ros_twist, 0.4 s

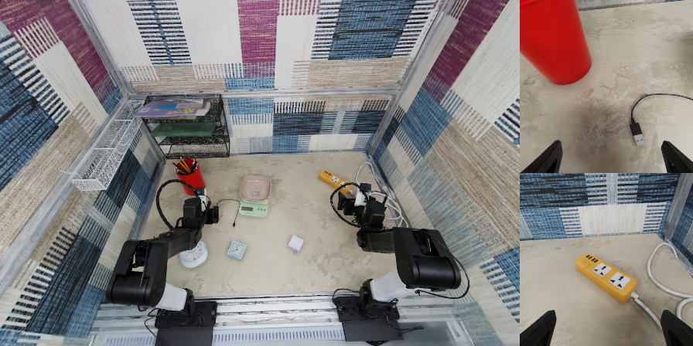R 389 -339 118, 97 -3 -25, -5 -100 -4, 91. L 379 280 74, 81 0 -59, -4 -100 -5, 89. Camera -120 43 883, 65 0 -76, -3 -100 -2

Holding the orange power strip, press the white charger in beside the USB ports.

right_twist: {linear: {x: 0.035, y: -0.021, z: -0.013}, angular: {x: -0.07, y: 0.11, z: 0.30}}
right_gripper: {position: 0.085}
left_twist: {linear: {x: -0.040, y: -0.109, z: -0.004}, angular: {x: 0.06, y: 0.28, z: -0.12}}
left_gripper: {position: 0.086}
